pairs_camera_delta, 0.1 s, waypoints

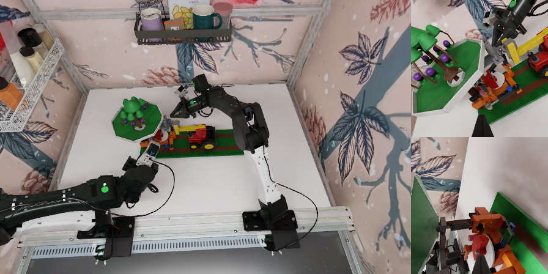R -145 -95 976, -89 36 28, 38 25 89, 0. L -207 52 786, 6 -64 77, 85 44 30, 0. Camera 893, 0 -55 -83

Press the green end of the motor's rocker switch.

R: position x=+5 y=+13 z=+21 rotation rx=-11.4 ry=+5.7 rz=+1.9 grip=+1 | L: position x=+0 y=+1 z=-6 rotation rx=-1.1 ry=+0.6 rz=+0.4
